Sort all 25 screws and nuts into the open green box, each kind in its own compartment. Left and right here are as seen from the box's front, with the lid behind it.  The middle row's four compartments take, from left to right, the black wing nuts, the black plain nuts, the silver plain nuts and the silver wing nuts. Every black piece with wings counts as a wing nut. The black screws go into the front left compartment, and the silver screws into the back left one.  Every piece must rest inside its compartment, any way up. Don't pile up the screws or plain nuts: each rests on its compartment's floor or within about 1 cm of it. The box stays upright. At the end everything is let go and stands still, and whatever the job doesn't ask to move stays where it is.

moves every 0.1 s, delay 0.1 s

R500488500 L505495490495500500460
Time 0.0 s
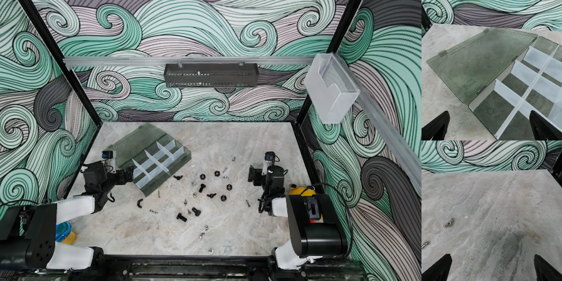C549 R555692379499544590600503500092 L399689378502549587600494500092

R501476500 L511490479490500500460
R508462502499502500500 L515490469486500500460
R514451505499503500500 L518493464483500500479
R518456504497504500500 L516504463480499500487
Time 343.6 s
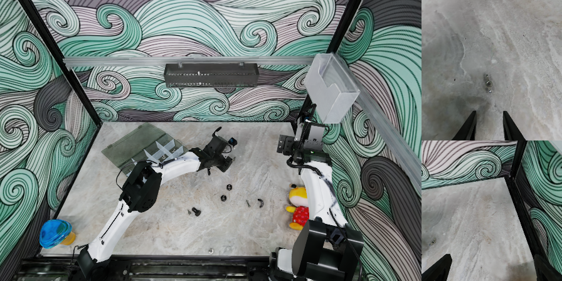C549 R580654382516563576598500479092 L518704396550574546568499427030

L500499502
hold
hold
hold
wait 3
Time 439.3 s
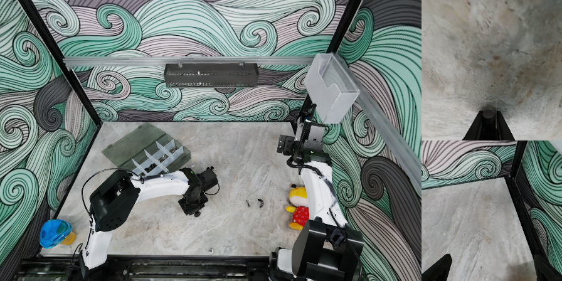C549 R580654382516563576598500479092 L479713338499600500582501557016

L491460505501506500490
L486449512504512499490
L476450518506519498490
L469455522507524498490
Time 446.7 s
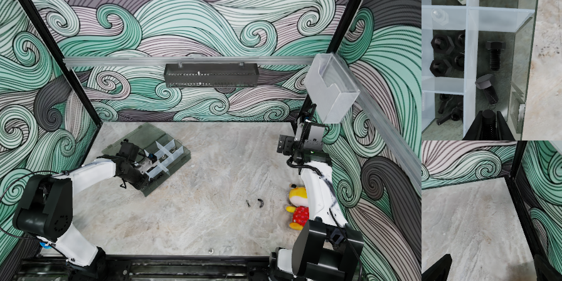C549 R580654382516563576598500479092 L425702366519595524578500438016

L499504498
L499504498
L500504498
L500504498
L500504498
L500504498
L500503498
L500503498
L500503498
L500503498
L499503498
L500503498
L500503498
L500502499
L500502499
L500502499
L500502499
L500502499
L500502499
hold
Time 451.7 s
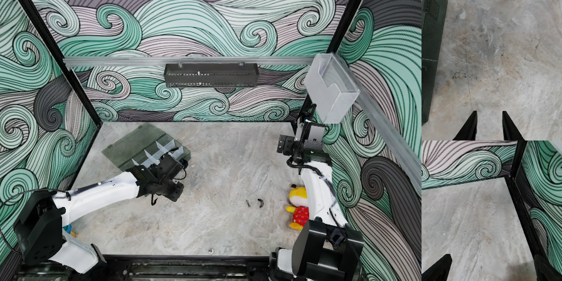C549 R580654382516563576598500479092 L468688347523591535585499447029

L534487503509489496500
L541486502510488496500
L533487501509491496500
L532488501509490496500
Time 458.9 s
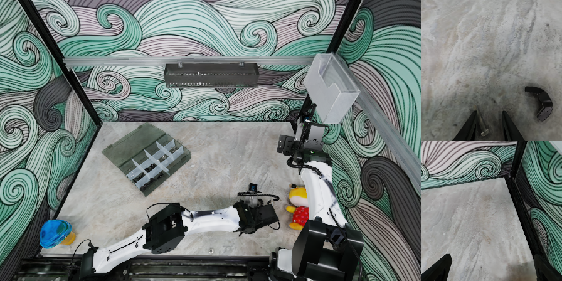C549 R580654382516563576598500479092 L536712345512571569598504478029

L506502497497502497500
L506502497497502497500
L505502497497502497500
L504502497497501498500
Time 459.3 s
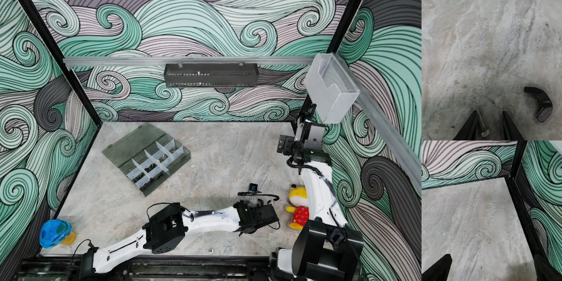C549 R580654382516563576598500479092 L536712345513571569597503478029

L503502497497501498500
L503502497497501498500
L503502497497501499500
L503502497497501499500
L503502497497501498500
L503502497497501498500
L503502497497501498500
L503502497497501498500
L503502497497501498500
L502502497
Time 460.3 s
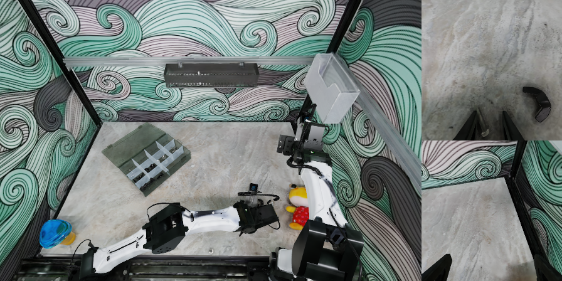C549 R580654382516563576598500479092 L537712345514571568597502477029

L502501497
L500501498
L500501498
L500501497
L500502497
L500502498
L500501498
L500501498
L500501497
L500501497498501500472
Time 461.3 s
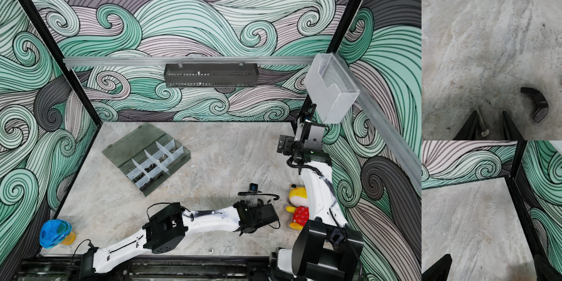C549 R580654382516563576598500479092 L537712345515572568597501477029

L500501498499501500472
L500502497498501500489
L500502497498501500494
L499502497498501500494
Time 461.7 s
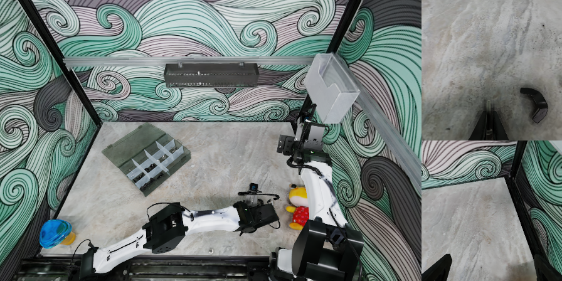C549 R580654382516563576598500479092 L537712345515572568597501477007

L499502497498501500494
L499502497
L498502497
L498502497
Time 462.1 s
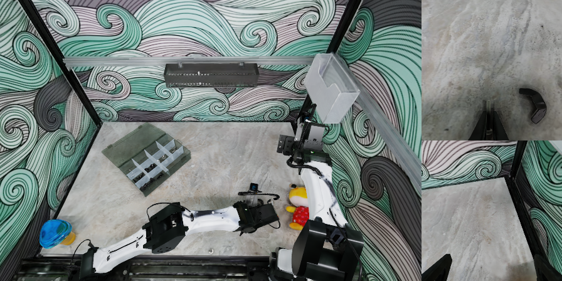C549 R580654382516563576598500479092 L538712346516571568597500477007

L498502497
L498502497
L498502497
L498502497
L498502497
L498502497
L498502497
L498502497
L498501497
L498501497
L498501497
L498501497
L498501497
L497501498
L498501498
L498501498
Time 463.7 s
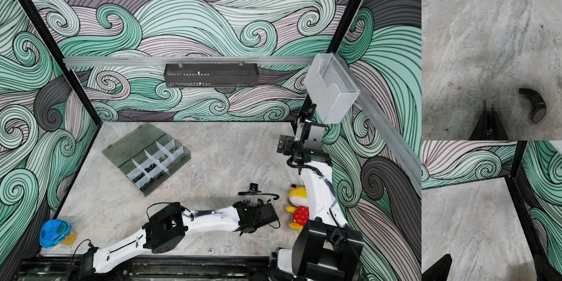C549 R580654382516563576598500479092 L538712346516572568597500477007

L498501498
L498501498
L498501498
L498501498
L498501498
L498501498
L499488498
L499475498
L484463503499501501494
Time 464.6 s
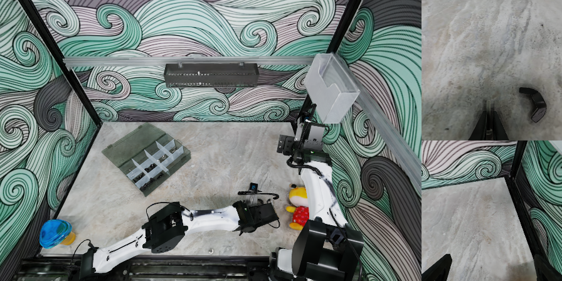C549 R580654382516563576598500479092 L537712345515574566597501476007

L471451510499502500494
L463450517500503498494
L467450525502503494494
L473459527503503491494
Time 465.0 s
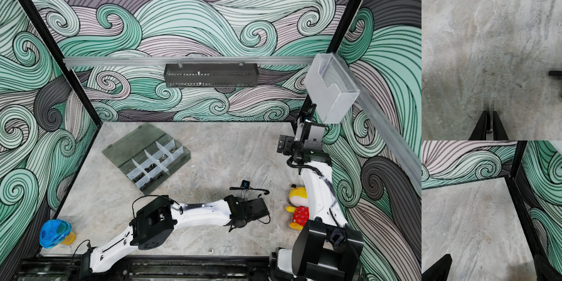C549 R580654382516563576598500479092 L522705345510580559596508473007

L489471520504503491494
L490475517504504492494
L488473519504504492494
L478470521504505492494
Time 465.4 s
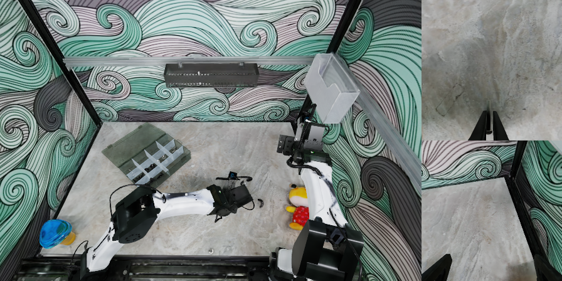C549 R580654382516563576598500479092 L511705348512583554595507469007

L488467522505503491494
L488465525506503490494
L487468524506504491494
L477471522504505493494
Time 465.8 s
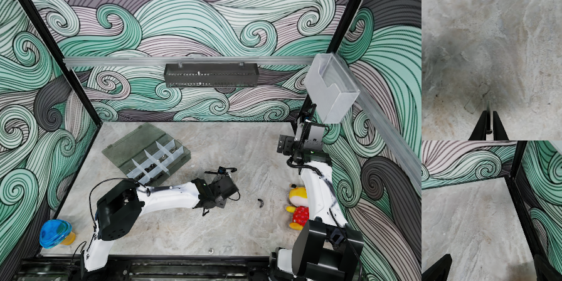C549 R580654382516563576598500479092 L501701352514585551594505466007

L487472521505503493494
L487470523506503493494
L484471523506504493494
L475473522505505495494
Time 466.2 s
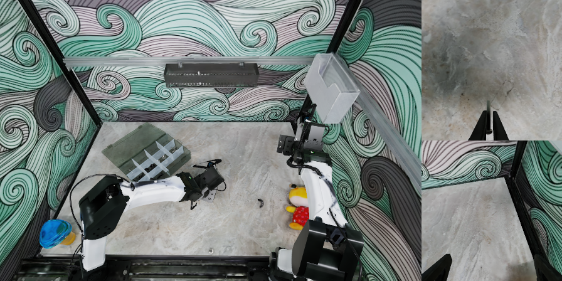C549 R580654382516563576598500479092 L492699355516587547593503463007

L484473522506504494494
L484472524506504494494
L482474523506505495494
L474474523505505496494
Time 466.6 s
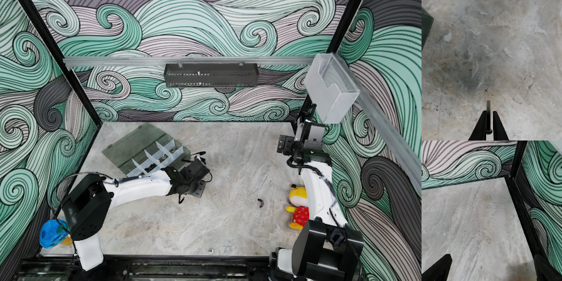C549 R580654382516563576598500479092 L480697358518589543591501459007

L481475522506504496494
L480475522506504496494
L477477521505505498494
L469478521504506499494
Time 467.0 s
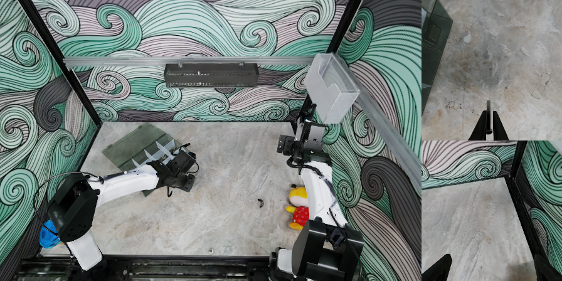C549 R580654382516563576598500479092 L472694362520589541590499457007

L477478520505504498494
L475478520505505499494
L474479519504506499494
L468479520504507500494
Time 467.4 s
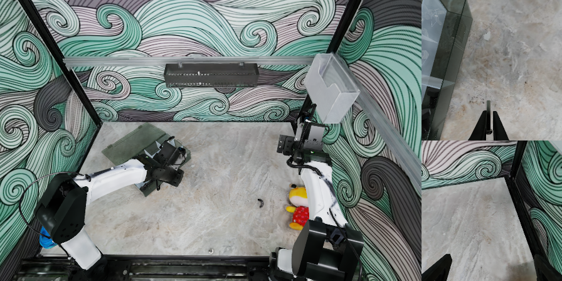C549 R580654382516563576598500479092 L461692366521591537589498454007

L475480519505505500494
L474480519505505500494
L473480520505506500494
L468478523505507500494
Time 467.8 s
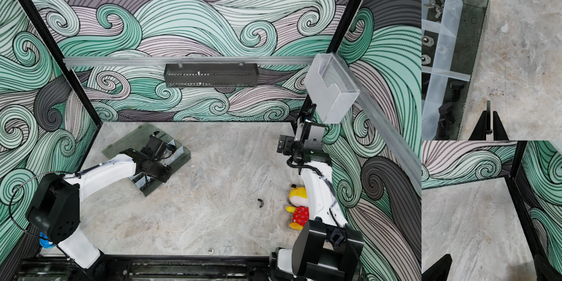C549 R580654382516563576598500479092 L450691369521592532587497451007

L475477524507505500494
L476475525508506500494
L474476526508507500494
L468476528507507500494
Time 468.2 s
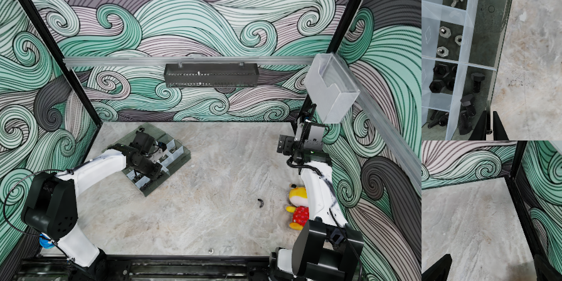C549 R580654382516563576598500479092 L438690371522594527585496447007

L474479527507505501494
L474483526506506502494
L472488524504507502494
L465492526503508503494
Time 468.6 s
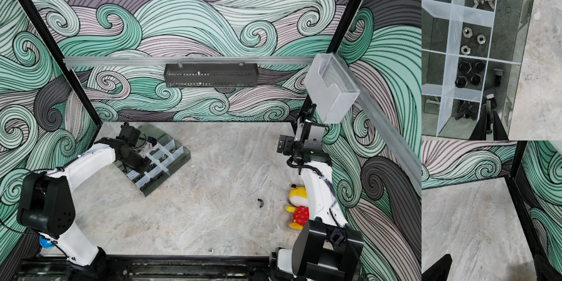C549 R580654382516563576598500479092 L429687375522594527583496445007

L470493524504505503494
L471492523504506503494
L470492523503507503494
L468491525503507503494
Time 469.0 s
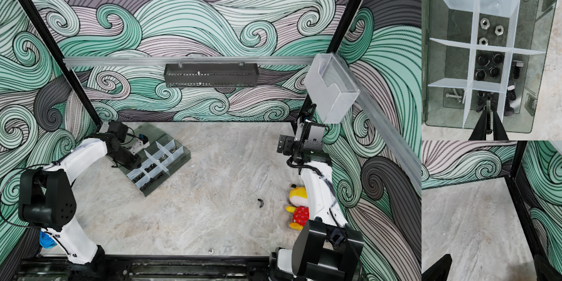C549 R580654382516563576598500479092 L418687378522595523581496442007

L469493524504506503494
L476500519504505503494
L485504517504505503494
L488506517504504502494
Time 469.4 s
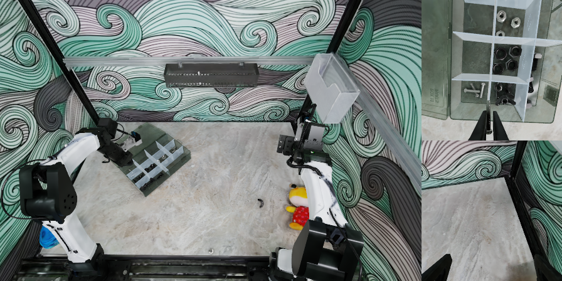C549 R580654382516563576598500479092 L409688381521595521579495439007

L490505518505503502494
L490503519506502502494
L490502520506502502494
L491502521506502502494
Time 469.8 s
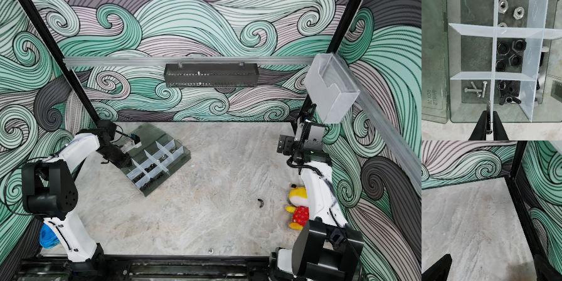C549 R580654382516563576598500479092 L407691381522596518577494437007

L491503521506501502494
L490501522507501502494
L492498523508501502494
L493496522508501502494
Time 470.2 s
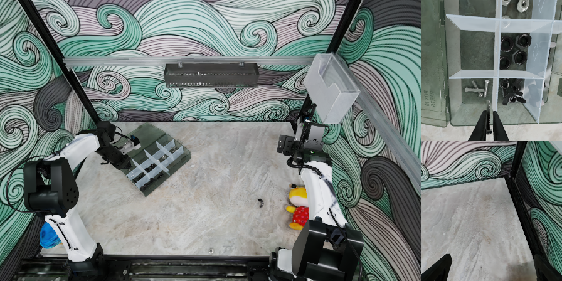C549 R580654382516563576598500479092 L405693381522596516576493436007

L495495522508500502494
L496494521508500502494
L496494521508500502494
L496494521508500502494
L496494521508500502494
L496494520508500502494
L496494520507500502494
L496494520507499502494
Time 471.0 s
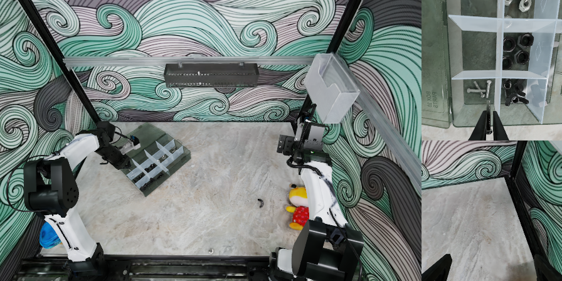C549 R580654382516563576598500479092 L405694382522596516576494435007

L496494520507499502494
L496494520507499502494
L496494520507499502494
L496494520507499502494
L496495517507500502494
L497497512505500502494
L497499506
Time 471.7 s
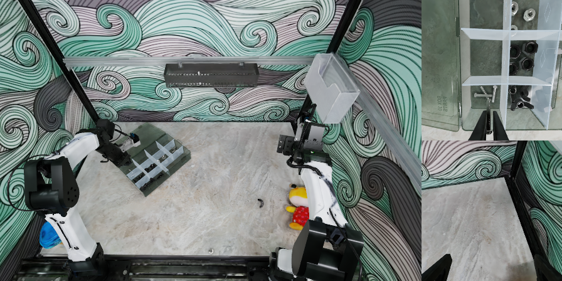C549 R580654382516563576598500479092 L404692385522595521576497435007

L497500503
L497500503
L498500502
L498500502
L497500502
L497500502
L498500502
L498500502
L497500502
L497512502
L498522502
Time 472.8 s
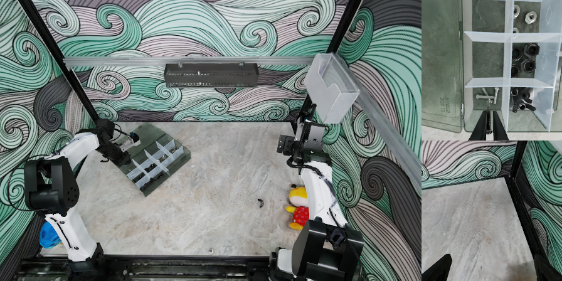C549 R580654382516563576598500479092 L404692386522595522576498435007

L498530501
L498527498
L498523499
L497518501
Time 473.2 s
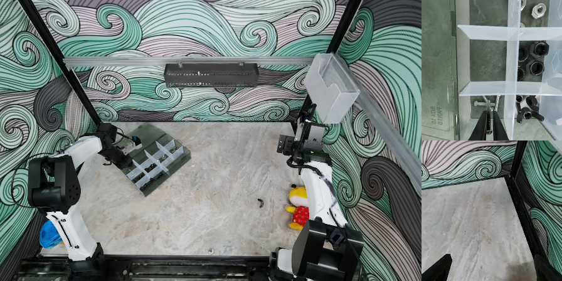C549 R580654382516563576598500479092 L405699387522595522576498435007

L497518500
L497518498
L497517497
L497516497
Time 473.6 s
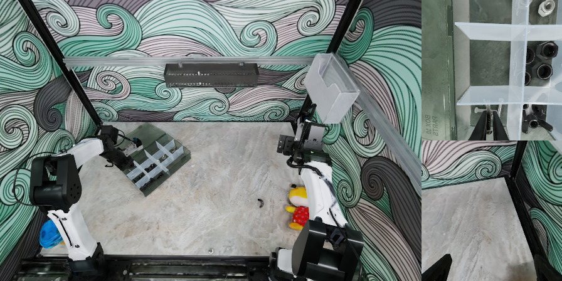C549 R580654382516563576598500479092 L405702387522595523576499435007

L497516497
L497516496
L497514496
L497511496
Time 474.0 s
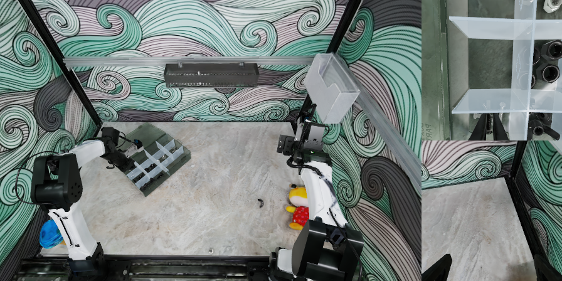C549 R580654382516563576598500479092 L405706388522595524576499435007

L497508496
L497508495
L497508494
L497508494
